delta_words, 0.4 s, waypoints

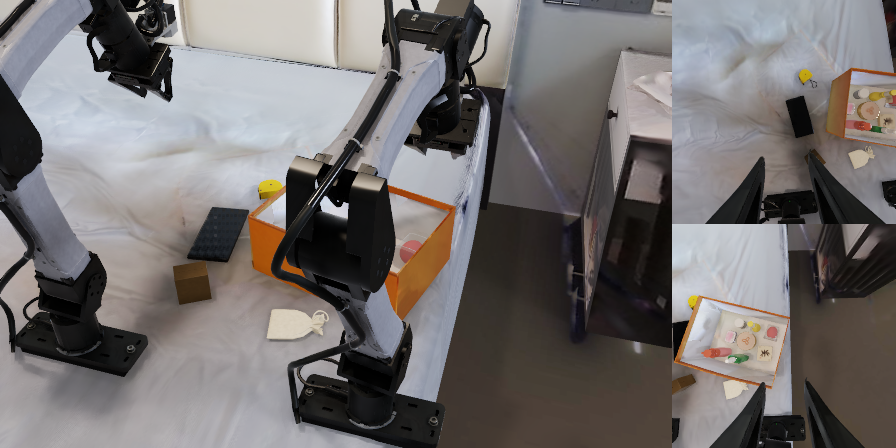R 143 487 831, 18 85 50, 95 -1 -32, 37. L -297 482 1011, 17 88 44, 93 0 -37, 41. Camera 787, 0 60 80, 100 1 0

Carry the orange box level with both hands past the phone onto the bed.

R left 40 down 69 near 34 tipaway 10 cw 10 tipright 4 close 1 L right 151 down 71 away 2 tipnear 3 cw 6 tipleft 2 close 1
